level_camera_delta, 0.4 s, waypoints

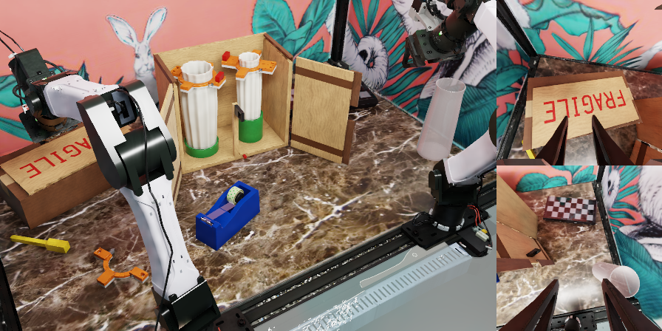R 376 524 1035, -21 80 57, 94 0 35, 63. L -412 610 903, -33 69 64, 81 -14 57, 35. Camera 797, 0 62 78, 100 0 0

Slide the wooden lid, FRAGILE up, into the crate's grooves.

R500500500500500500501 L466563553482482504499
